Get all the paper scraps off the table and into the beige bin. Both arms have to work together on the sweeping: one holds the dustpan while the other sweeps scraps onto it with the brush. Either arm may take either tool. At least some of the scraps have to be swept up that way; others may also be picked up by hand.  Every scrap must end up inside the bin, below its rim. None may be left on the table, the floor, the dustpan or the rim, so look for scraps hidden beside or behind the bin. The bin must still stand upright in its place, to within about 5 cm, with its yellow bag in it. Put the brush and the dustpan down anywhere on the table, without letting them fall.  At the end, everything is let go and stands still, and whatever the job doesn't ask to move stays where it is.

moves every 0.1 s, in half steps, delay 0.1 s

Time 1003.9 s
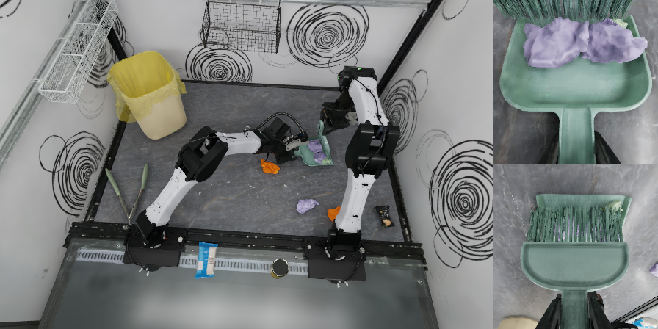C561 R567702398476597495524501403023 L545735391567573514522499403026

R525472483500504468490 L506490502
R534454490508504456490 L508476504502502492490
R534436500515502449490 L508462504503502488490
R526436501516500457490 L504434502503502480490
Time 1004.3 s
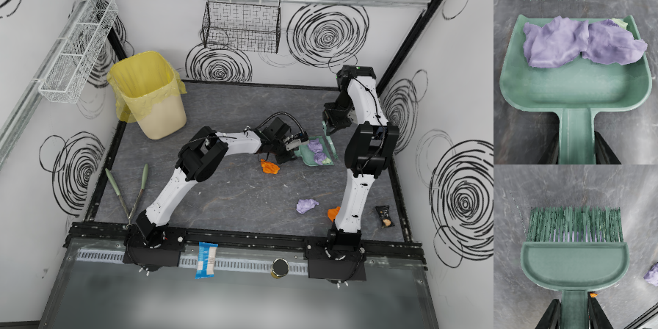C561 R572700398492600496522498403023 L545734391567573514522499403026

R522444497514500465490 L502406498503502474490
R516462491509502480490 L502392496507502474490
R511472487505502490490 L506380498509504474490
R503476490 L518382503513504471490
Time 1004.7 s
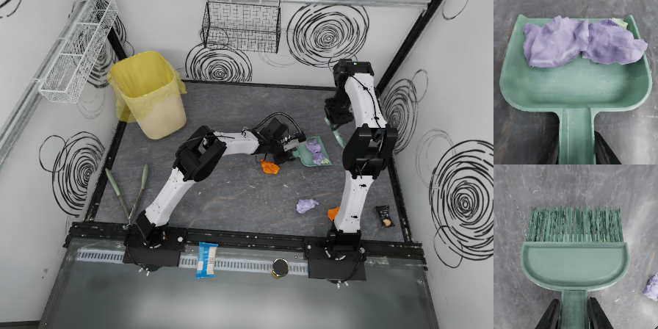C561 R575696399505600500523499403023 L543734390567573514524497403026

R499476488 L524386505513506471490
R497476488 L524394505513506473490
R497476488 L526398507513506473490
R497476488 L526398507513506473490
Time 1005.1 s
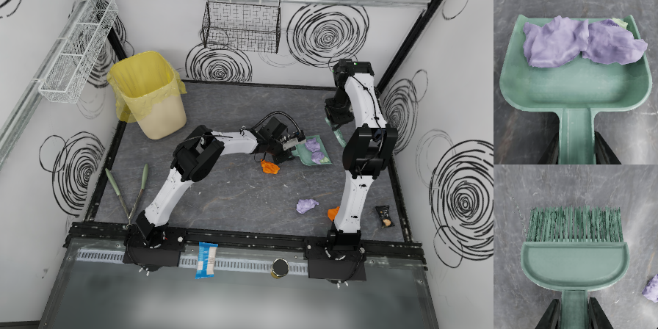C561 R575696399505600500523499403023 L542732390567572514524497403026

R497480490 L526398507513506473490
R497490490 L524402507513506475490
R498502494 L522418509513504477490
R496510496 L517444509509504483490
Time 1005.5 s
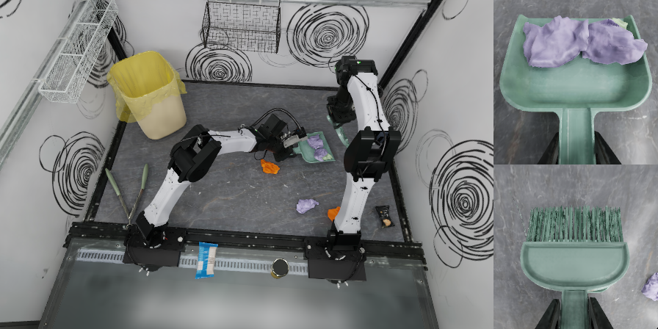C561 R575692398506600504522502402023 L544724390572568515522497403026

R496508500 L508478506506502492490
R496506500 L500506502
R498506502 L498514500
R500506502 L498514500
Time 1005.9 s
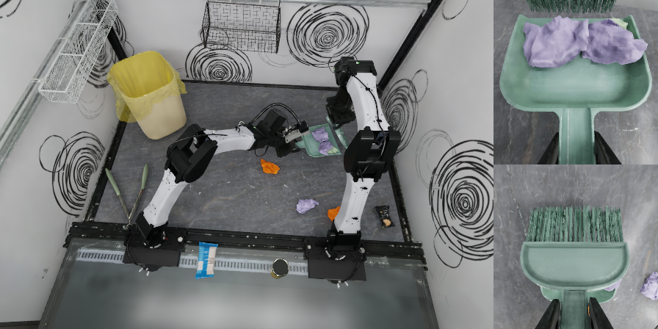C561 R575693398506600503522501402023 L546718391577562516521499402026

R500504502 L498512500
R500504502 L498512500
R500504502 L498512500
R500504502 L498512500
R500504502 L498512500
R500504502 L498512500
R500504502 L498512500
R500504502 L498512500
R500504502 L498512500
R500504502 L498512500
R500504502 L498510500
L498510500
L498510500
L498510500
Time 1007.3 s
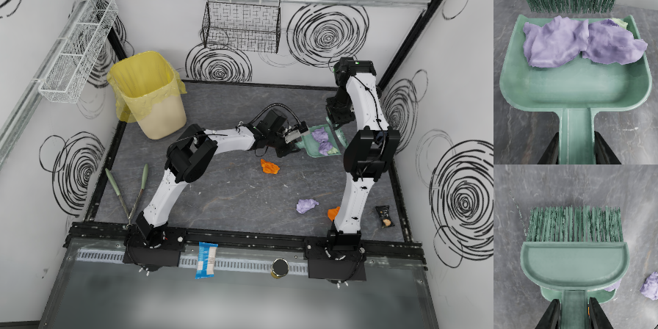C561 R575693398506600502522501402023 L546718391577562516521499402026

L498506500
hold
hold
hold
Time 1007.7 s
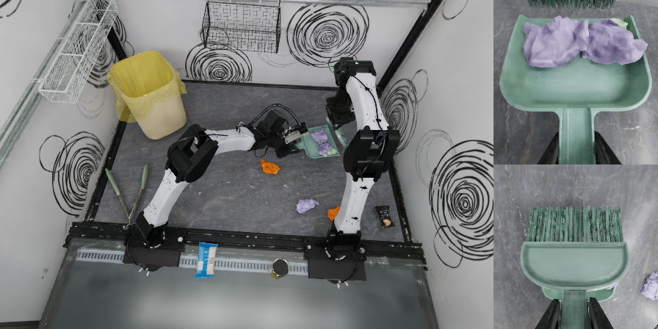C561 R575693398506600502522501402023 L546719391576563516521499402026

hold
R489496485500502508490 L489496485
R478496467501504516490 L476494467502502502490
R465490412497508528490 L446490419502506506490
R455468364500514540490 L426460386506508506490
R451450332502518544490 L419424366512510499490
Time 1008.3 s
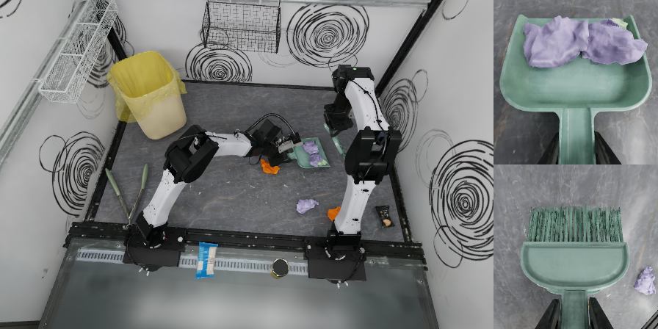C561 R572697390500600495521495402023 L536730382569571512522495402026

R451446324504518546490 L425408366516512495490
R455462332504518544490 L419422370512510495490
R455478338502514542490 L409446373508508502490
R463498374506512536490 L411458378506506502490
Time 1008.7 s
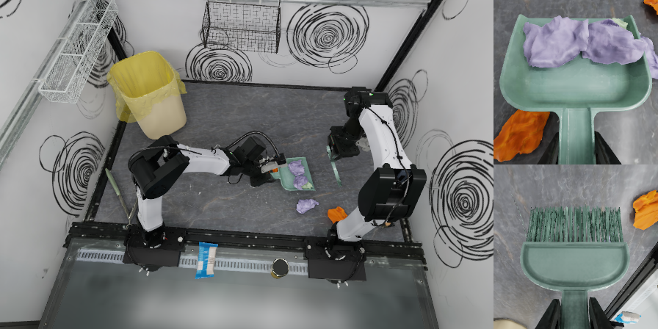C561 R566691358480598497514500401023 L517723355566575508515498401026

R469510404508508530490 L420460380504506500490
R477538439503506522490 L443480407504504502490
R480560463499502516490 L465504436502502504490
R485554485501500512490 L484534469498498508490
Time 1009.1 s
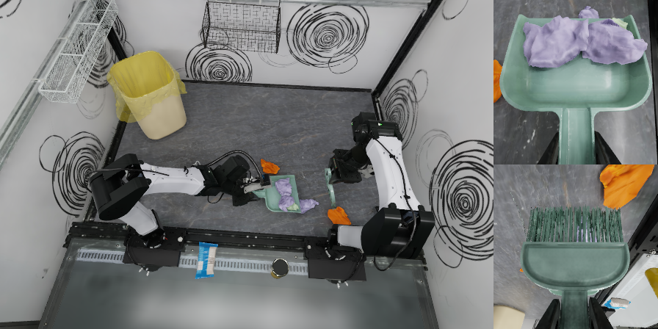C561 R564695344472596498510500400023 L507721339565575507509501400026

R490538499504500508490 L493550488498498508490
R492520506508500508490 L504542500
R492514504506500506490 L508532502500498496490
R492512500504500506490 L508520502500498494490
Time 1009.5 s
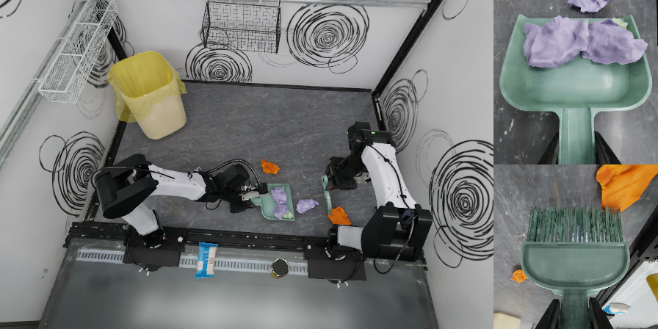C561 R563702343471596496510499400023 L504729337560580506509500400026

R492510496502500506490 L510514501500498492490
R492506494502500506490 L504516500
R492502494502500506490 L498520496
R492498496502500506490 L496516494
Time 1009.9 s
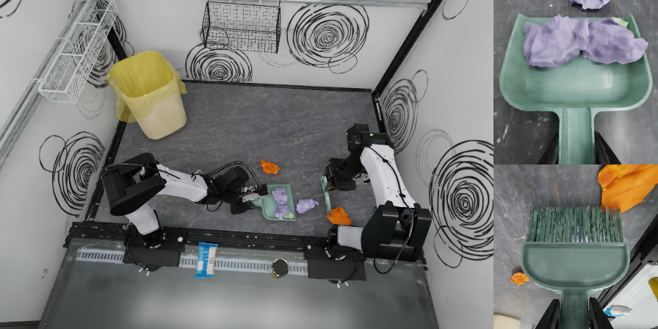C561 R563704343471596497510499400023 L505732337563578507509501400026

R492498496502500506490 L494512492
R492498494502500506490 L492510492494500504490
R492498494502500506490 L492510492494500504490
R494496496 L492510492494500504490
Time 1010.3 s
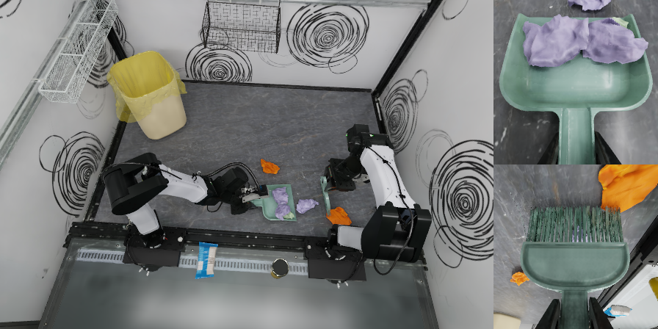C561 R563704343470595497510500400023 L505732337564577507509501400026

R496498498 L492510492494500504490
L492510492494500504490
L492510492494500504490
L492510492496500504490
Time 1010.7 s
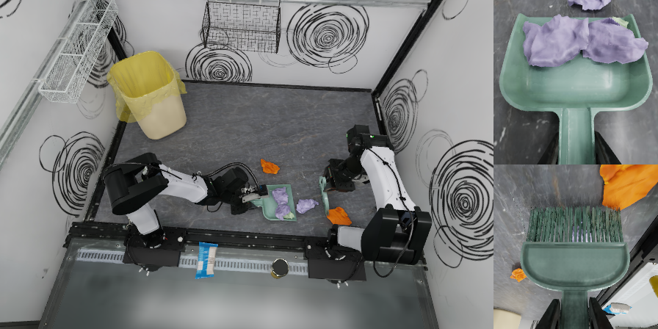C561 R562704342468595498510501401023 L505732337564577507510500400026

L492508492496500504490
L492508492
L494508494
L494508494
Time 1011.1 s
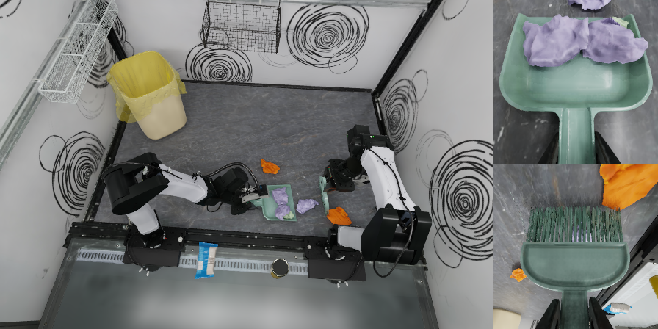C561 R562704342468595498510501401023 L505733337564577506510499401026

L494508496
L494506496
L494506498
L494506498
L496504500
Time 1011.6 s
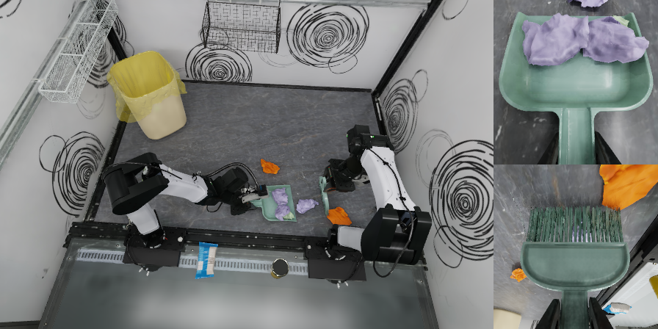C561 R562704342468595498510501400023 L505733337563577506510499401026

L496504498
L496502500
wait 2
R478500505500506500490 L498502498
R456502508500512500490 L498502498500500504490
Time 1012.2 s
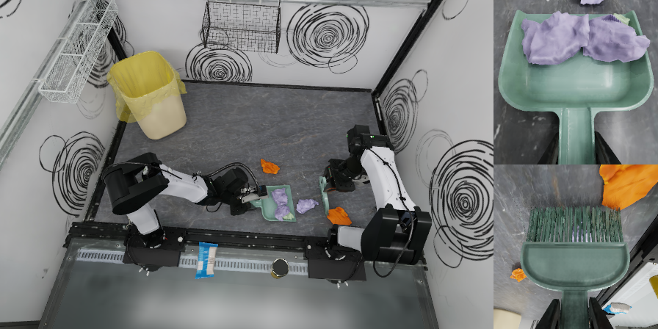C561 R562704342468595498510501400023 L505733336563578505510499401026

R422502504500512500490
R402502501502510502490
R392498496500508504490 L502498504
R390496496500506506490 L506496506
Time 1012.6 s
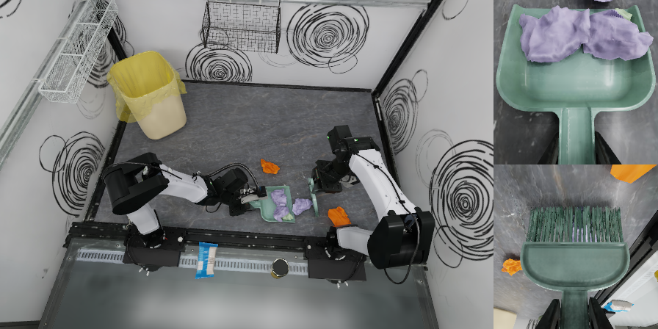C561 R548704340468595496512500401023 L503734336561579505510498400026

R394484496497506518490 L508494506
R398474495496504530490 L508494506502500500490
R430470508496508536490 L508494506
R455470518498508538490 L510494507
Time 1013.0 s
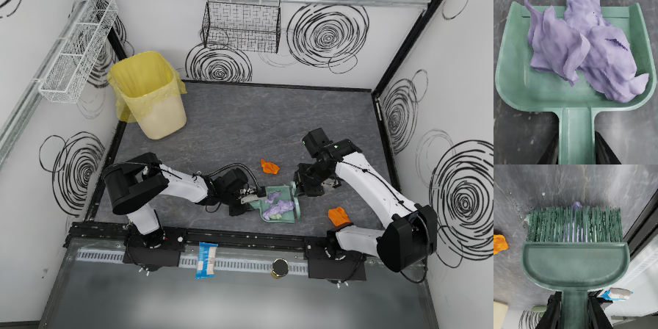C561 R536703337462592494514499401023 L503734336560580504510498400026

R471474518500506530490 L508494506
R469476514501502528490 L508494506
R478484493499494518490 L508494504
R491490478497488510490 L508494504
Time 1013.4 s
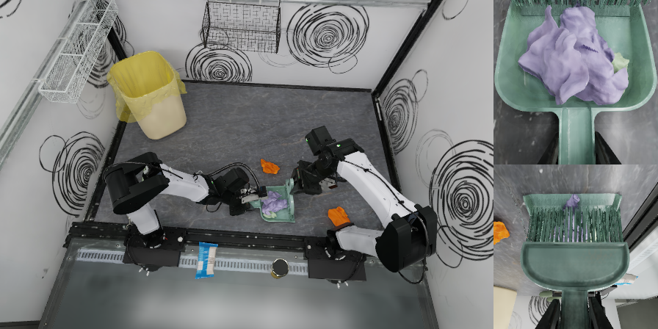C561 R533701338452588494510498401023 L503734336559580504510498400026

R523476479494488508490 L506494502
R553460481494488506490 L504496500
R581438508502496506490 L500484498500500496490
R589420525510498507490 L498474496498500494490
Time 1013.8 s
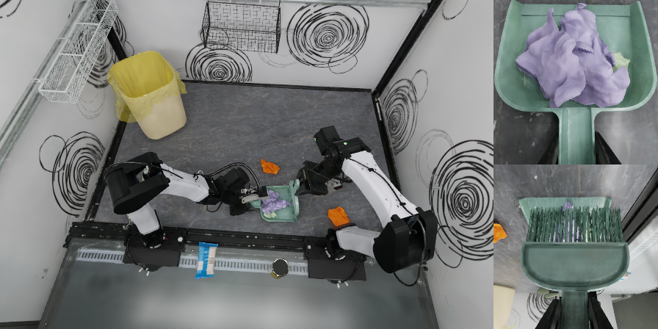C561 R541697338451587492509497401023 L504734336559580505510498400026

R571434524510498505490 L498442498499500486490
R547456512504494504490 L498412500501500478490
R514478495498488502490 L506400502505500472490
R500486492498488502490 L510406501507502472490
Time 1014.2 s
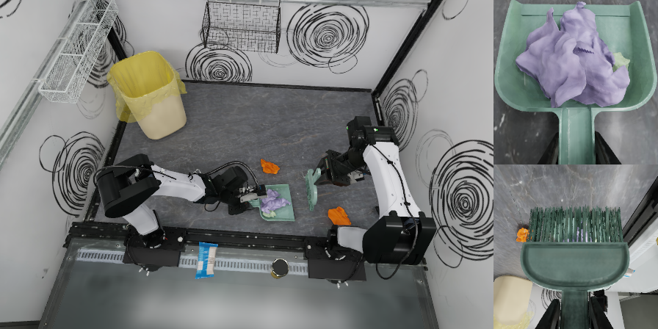C561 R551690342450586498506502400023 L503729336561579506511499401026

R496490498500492502490 L508442496501504480490
R496490502 L506466494499504486490
R496490504 L506476494497504488490
R496490504 L508474496497504486490
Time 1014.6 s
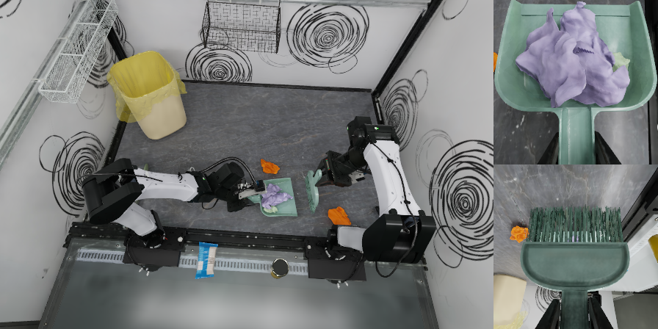C561 R551689341450586496509501400023 L503723337565576508511501401026

R496490506 L510472495499504486490
R496492506 L510472495499504486490
R496496504 L510474495499504488490
R496498500 L510480497499504490490
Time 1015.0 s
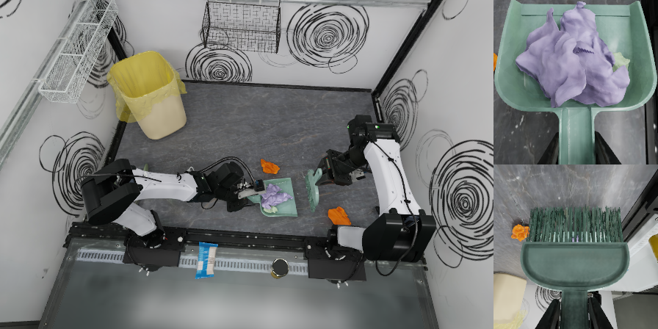C561 R551689341450586496510501401023 L503721336566575507510500401026

L508488500500502492490
L506494502
L504496502
L502496504
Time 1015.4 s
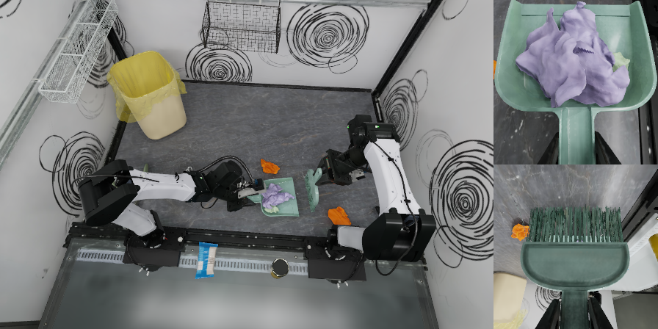C561 R551688341449586496510501401023 L504720336569572505509499400026

hold
hold
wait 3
R513506521501500478490 L494506500500500508490
R524512541504498458490 L490510501501500514490
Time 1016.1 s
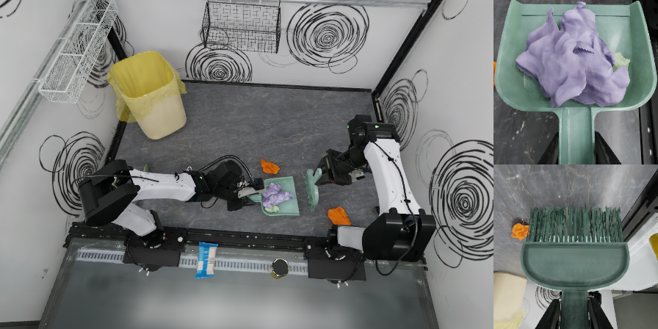C561 R551688341449586496510501401023 L504719336569572506509499400026

R522516583512486429490 L496512506503500518490
R520522617521478407490 L507512514507500518490
R516532643536474394490 L515524517509498516490
R522540657548474391490 L513544515507498518490
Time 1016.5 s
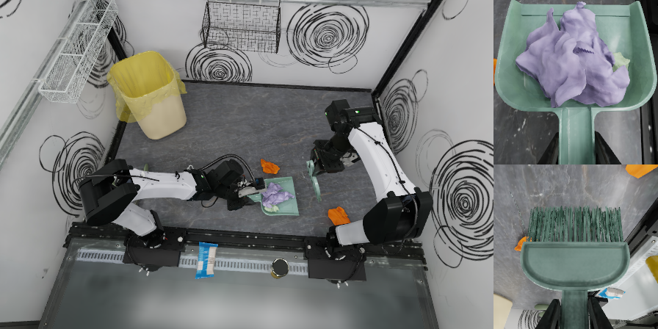C561 R549689352476597494525500403023 L504720337567574506510499400026

R536548660560474391490 L502564506503500518490
R547550666570472392490 L500564504503500514490
R559556661577470394490 L502550506502500508490
R568566649579470396490 L500544504502500506490
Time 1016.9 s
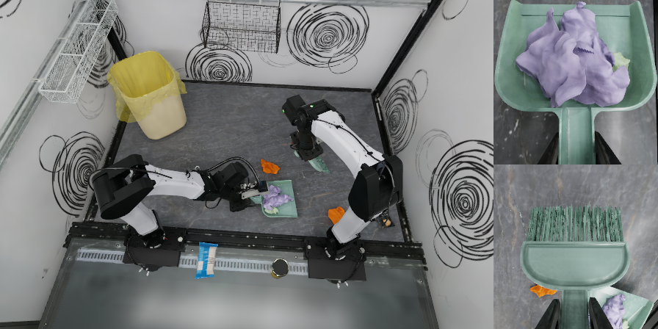C561 R548701374526594521547506412023 L505728338562578506510499401026

R589566632573476404490 L496542500502500506490
R598558621572484414490 L494540498502500508490
R595562595558490431490 L492536498500500508490
R592572569545496442490 L492532498500500508490
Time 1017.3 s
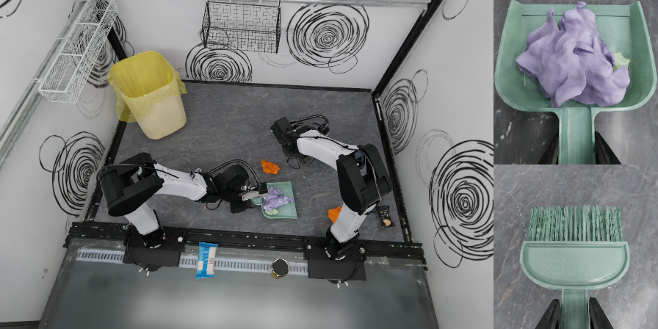C561 R558717384551574543562503421023 L504731338562578506510499401026

R568570542532500458490 L494528498500500508490
R544564528524500469490 L492526498500500508490
R521534523523500481490 L492524498500500508490
R513520519519502487490 L492524498500500508490
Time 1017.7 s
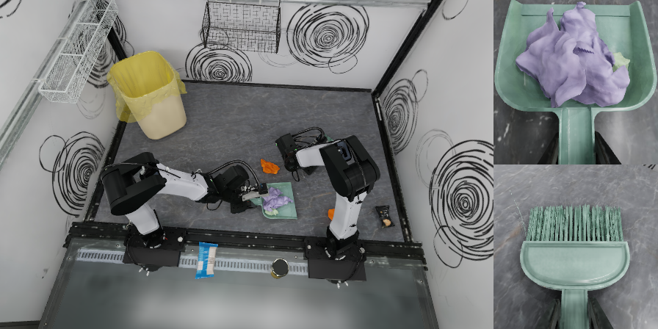C561 R566733389561560551565499424023 L505732338562578506510499401026

R512510507511502489490 L492524496500500508490
R514504501509504489490 L490524497500500508490
R516502497508504492490 L490522497500500508490
R516502495506504492490 L494512498500500506490
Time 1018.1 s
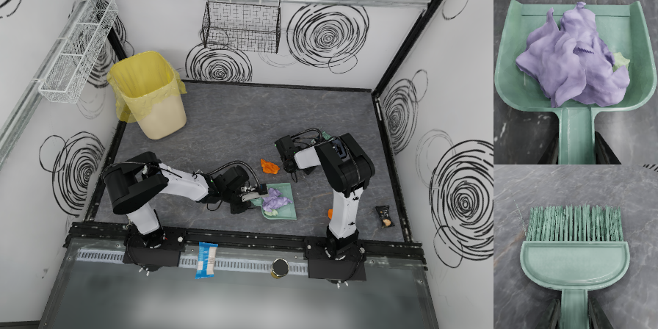C561 R566734390561558553565500424023 L504733337561579506510499401026

R518502495506504492490 L498504500
R518502495506504492490
R516500495506504492490
R512498495504504494490
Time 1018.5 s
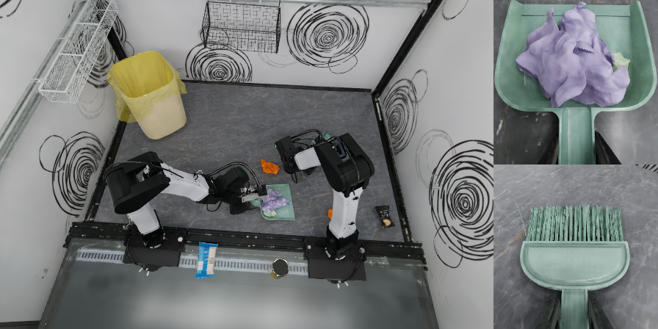C561 R567735390562557554566500424023 L504734337560580506511500401026

R508496498504504496490
R506494500
R506494500
R504494500
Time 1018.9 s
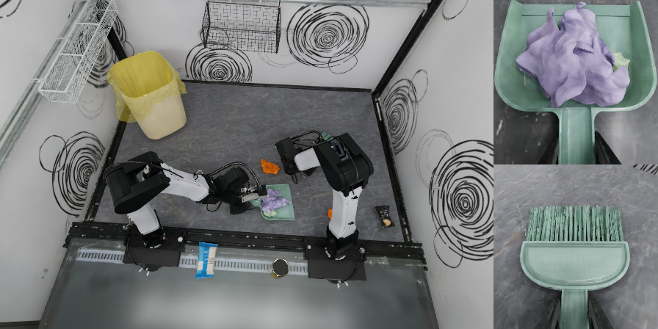C561 R567735390563556554565500424023 L504734337560580506511500401026

R502496500
hold
hold
hold
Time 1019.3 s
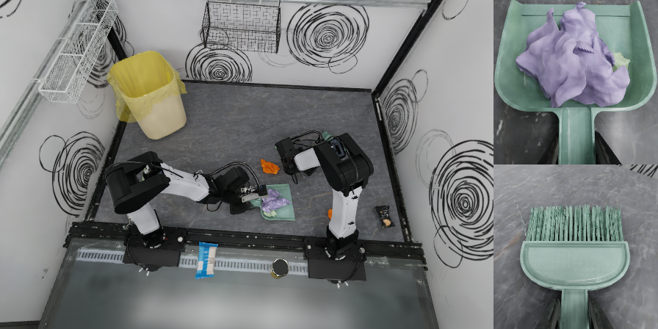C561 R568734390564554554564500423023 L504734337559580506510500401026

hold
hold
R500500500498500500540 L500502498500500500540
R500500500498500500540 L498502498500500502540
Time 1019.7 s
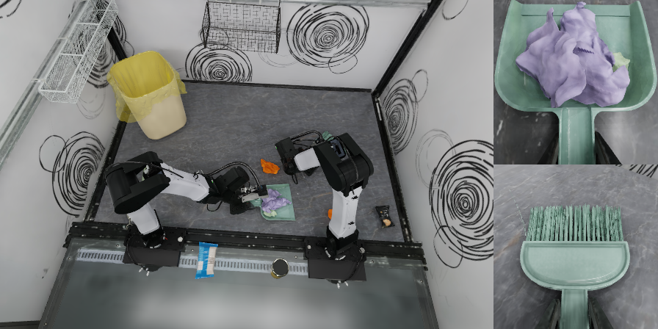C561 R568734390565554554564500423030 L504734337559580506510500401032

R504500494494500498540 L488508493496500506540
R505500488490498497532 L477514489495500512529
R503472488488498497527 L479482489495500512524
R499444488488496499513 L481448491494502508511
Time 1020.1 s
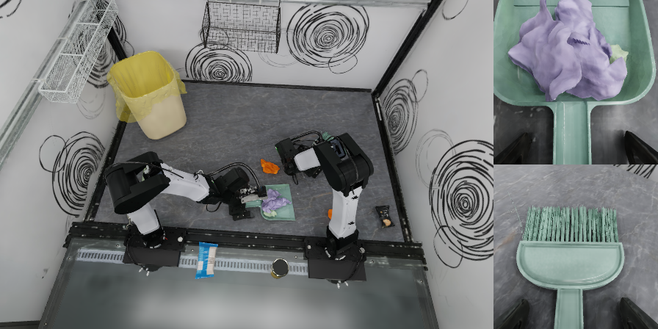C561 R569735388566555552564496423085 L502735336557582504510499400086

R481420491483486513500 L494408504498506502500
R464404494479478527500 L511376521504510494500
R452428470462464542500 L527406557500514498500
R451460441443452551500 L528452585494516508500
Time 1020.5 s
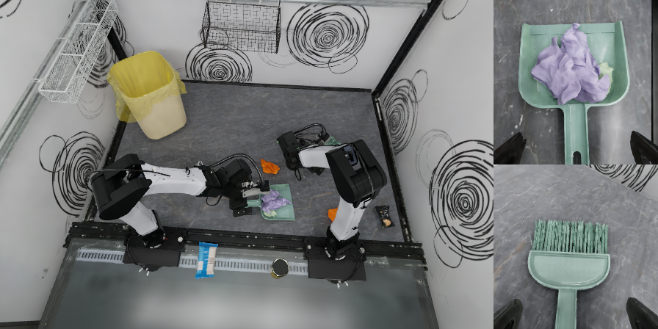C561 R567722387561560552567495426092 L505721339557582505507501400092

R457492408425440556500 L536500614491518517500
R458504390417430556500 L541526626487522523500
R465506376415422555500 L557524635495522512500
R471504365415416553500 L572508642502520502500
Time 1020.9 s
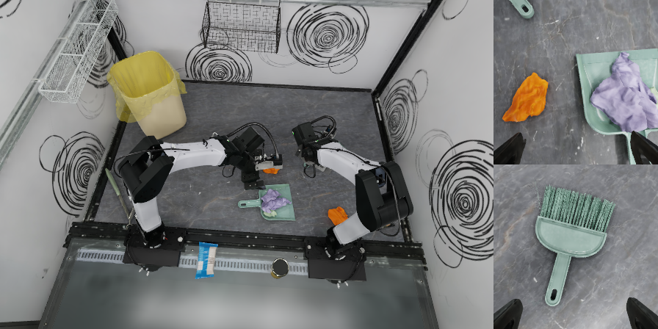C561 R565717377535584541583493444092 L514718362552586502502501400092

R493502358414414545500 L551536597502516498500
R508498353416412540500 L527572557498512500500
R524494353420412534500 L498592506490510505500
R536492352423412528500 L496588492490506503500
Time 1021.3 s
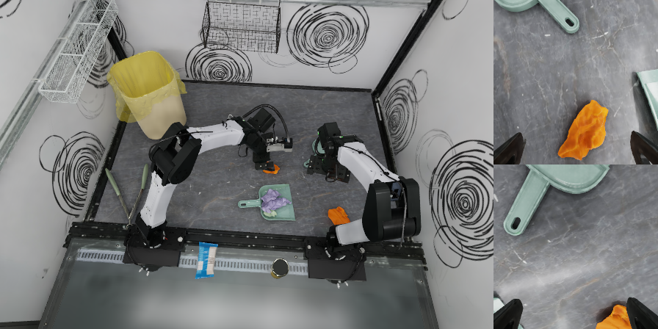C561 R571719358512599508597490476092 L522725380550587502497505400092

R545494361429416518500 L501558490492504498500
R553498373432420510500 L501540490494502496500
R543522398446434505500 L503528490494502494500
R534544414454446502500 L501526488494502496500
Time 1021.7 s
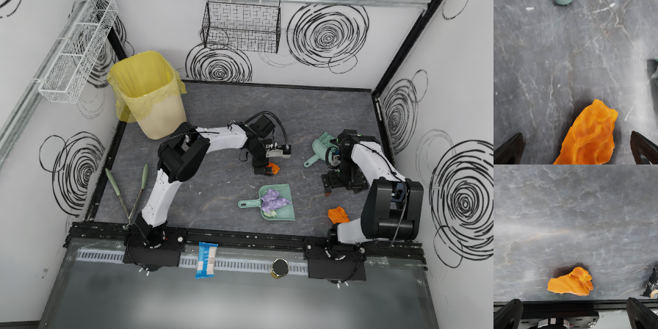C561 R581719341512597480599491513092 L521733379548588500495503400092

R512568431464462506500 L499524486494502496500
R501582448474476509500 L499524486492502498500
R492576466483486511500 L499522484492502498500
R487560479491494513500 L501518484492502498500
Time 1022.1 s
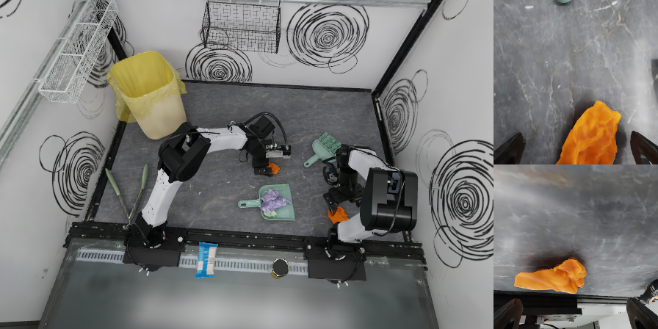C561 R585731329519591463594494533092 L521734380548588500495503400092

R484538493497498512500 L501516486492502498500
R484526493499498512500 L501516486492502496500
R481522489497500512500 L499516486492502496500
R481522487497500512500 L501516486492500496500
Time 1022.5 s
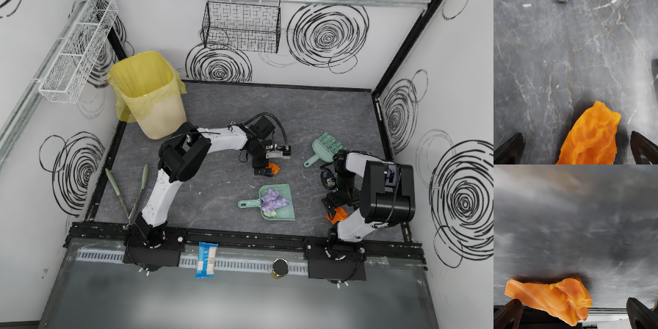C561 R585734329519591462594495534092 L521734379548588500495503400092

R481522487497502512500 L499514488494500498500
R481520487497502512500 L499512490
R481520487497502510500 L500506494
R481520487497502510500 L498506496
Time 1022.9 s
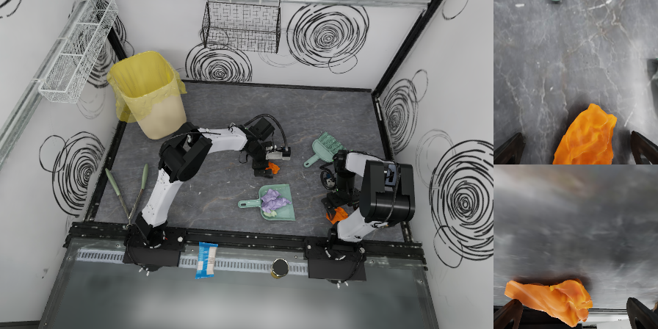C561 R585734329519591462594495535092 L522735378550587498494501400092

R481520487497502512500 L496506496
R483520487497502510500 L496506498
R481520487497502510500 L496504498
R481520487497502512500 L494506498
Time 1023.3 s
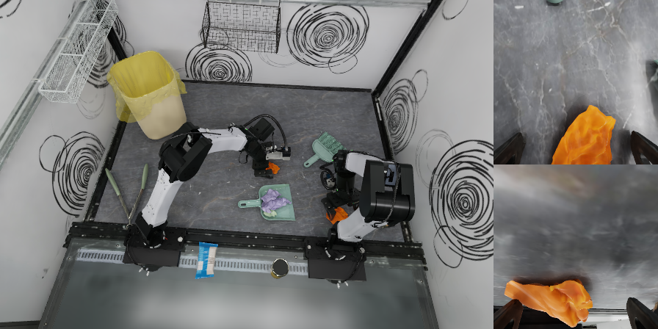C561 R585734329519591462594495535092 L522735378550586498494501400092

R483520487497502512500 L494504498
R481520487497502510500 L494506498
R481520487497502510500 L496504498
R481520487497502510500 L496504498
R483520487497502510500 L496504498
R483520487497502510500 L496504498
R483520487497502510500 L496504498
R481520487497502510500 L496504498
R481520487497502510500 L496504498
R483520487497502510500 L496504498
R481506481495502512500 L496504498500500502460
R481492473491502513500 L496504498500500502460
R479480479493500512500 L494504504502500502460
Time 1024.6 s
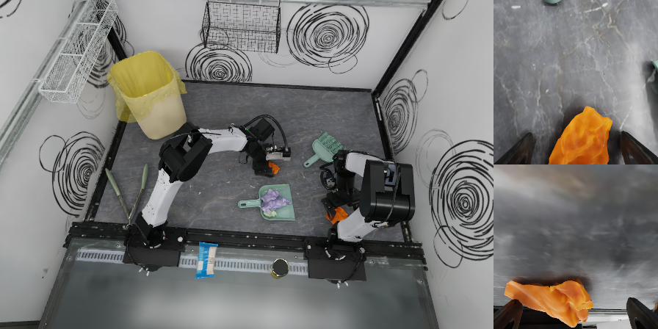C561 R585734329519591462594495535092 L523736377550586497494500400053

R479468483497498510500 L492504504500500504460
R469468484497490510500 L490504505500500504460
R461470484497480510500 L490506505500498504460
R465480486495484510500 L482504495496500508460
